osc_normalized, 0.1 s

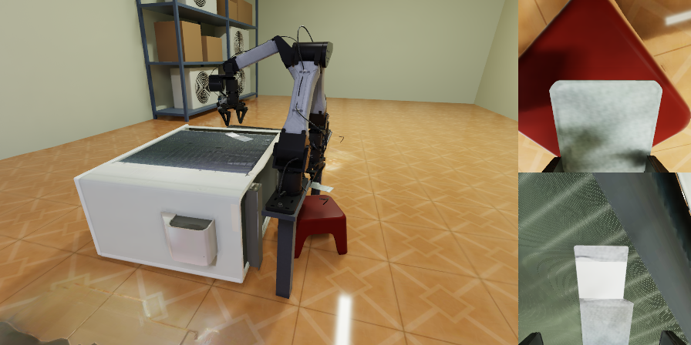R 394 -216 393, -2 -1 -100, -45 -89 2, 77. L -12 -9 240, -2 1 -100, -26 -97 0, 55. Camera -136 929 664, 31 -87 -39, -94 -33 0

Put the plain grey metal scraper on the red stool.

[-0.002, 0.000, 0.000, 0.000, 0.000, 0.000, -0.65, 0.001, -0.002, 0.004, 0.000, 0.000, 0.000, 0.05]
